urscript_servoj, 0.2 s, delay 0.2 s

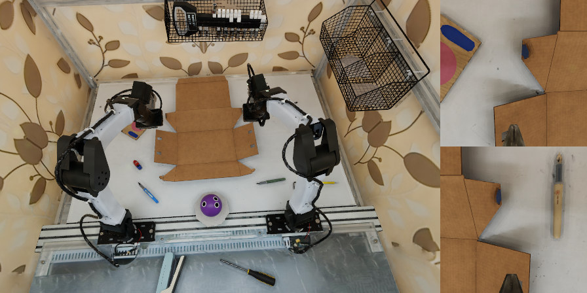R joints 16 106 83 -44 0 14, 420 -186 100, 37 11 -92, 5 -99 -10, 0. L joints -13 103 79 -43 2 -14, 411 206 102, 37 -11 -92, -2 -99 11, 0. Camera -141 -33 889, 48 -2 -88, -6 -100 -1
servoj([0.2755, 1.8512, 1.4441, -0.7636, -0.0006, 0.2481]) # right
rq_move(255) # right
servoj([-0.2242, 1.7956, 1.3766, -0.7467, 0.0270, -0.2370]) # left
rq_move(254) # left

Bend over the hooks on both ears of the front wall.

servoj([0.3008, 1.7498, 1.3430, -0.9647, -0.0330, 0.2988]) # right
rq_move(254) # right
servoj([-0.2466, 1.6912, 1.2682, -0.9493, 0.0515, -0.2835]) # left
